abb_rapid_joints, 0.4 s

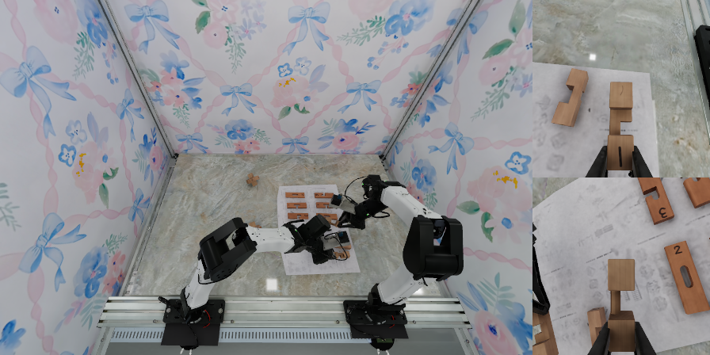R joints -2 96 67 -63 -32 -72, 287 -227 93, -2 53 -85, 93 -30 -21, 18. L joints -63 117 74 -4 23 12, 176 -184 57, -7 -74 -67, -99 -4 14, 18. Camera -123 67 879, 63 0 -78, 0 -100 1
T_ROB_R: MoveAbsJ [-2.1,96.2,67.3,-63.4,-32.0,-72.1], vmax, fine, tool0;
T_ROB_R: g_MoveTo 17.9;
T_ROB_L: MoveAbsJ [-62.7,116.7,73.8,-3.8,23.2,12.1], vmax, fine, tool0;
T_ROB_L: g_MoveTo 17.7;

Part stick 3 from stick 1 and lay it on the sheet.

T_ROB_R: MoveAbsJ [-5.5,99.8,58.6,-52.4,-22.9,-100.5], vmax, fine, tool0;
T_ROB_R: g_MoveTo 14.2;
T_ROB_L: MoveAbsJ [-65.7,124.9,78.0,0.1,15.6,20.1], vmax, fine, tool0;
T_ROB_L: g_MoveTo 14.4;
